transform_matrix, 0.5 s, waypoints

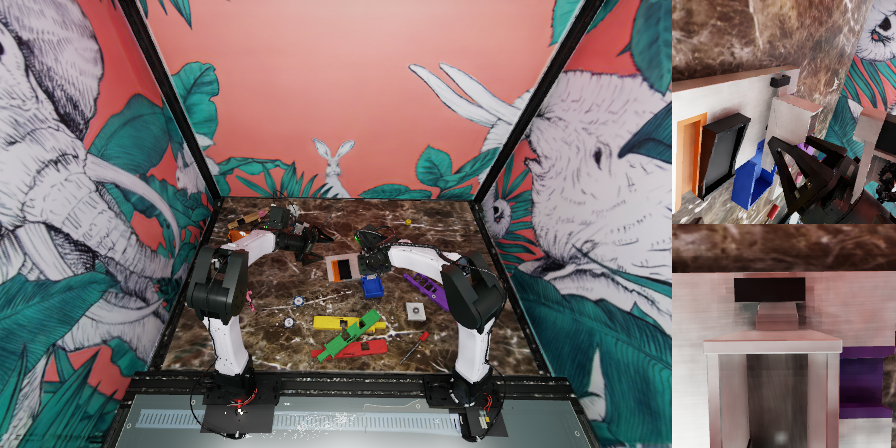R 370 -70 42, 37 4 -93, 15 -99 2, 30. L 397 89 119, 18 -85 -50, 29 -44 85, 78. Camera -129 56 874, 64 -1 -77, 1 -100 1
right matrix: 0.918 0.147 0.368 0.370 0.144 -0.989 0.037 -0.070 0.369 0.019 -0.929 0.042; gripper: 0.030
left matrix: 0.941 0.288 0.175 0.397 0.292 -0.437 -0.851 0.089 -0.168 0.852 -0.495 0.119; gripper: 0.078

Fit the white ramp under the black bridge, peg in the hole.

right matrix: 0.915 0.147 0.376 0.377 0.141 -0.989 0.044 -0.065 0.378 0.012 -0.926 0.042; gripper: 0.016
left matrix: 0.941 0.289 0.176 0.397 0.293 -0.436 -0.851 0.090 -0.169 0.852 -0.495 0.119; gripper: 0.079
